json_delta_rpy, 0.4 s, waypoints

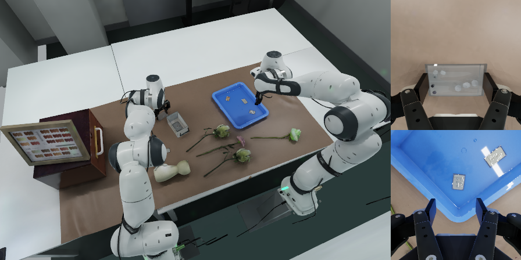R 514 -392 136, -1 -1 -100, 84 -54 -1, 58. L 702 179 5, -1 0 -100, 34 -94 0, 73. Camera -121 250 1150, 48 -18 -86, -35 -94 0

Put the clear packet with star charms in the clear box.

{"right": {"position": {"x": 0.0, "y": 0.1, "z": 0.0}, "rotation": {"roll": 0.1, "pitch": 0.0, "yaw": -0.1}, "grip": 0.66}, "left": {"position": {"x": -8.0, "y": -3.7, "z": 105.2}, "rotation": {"roll": -0.1, "pitch": 0.3, "yaw": 5.5}, "grip": 0.52}}
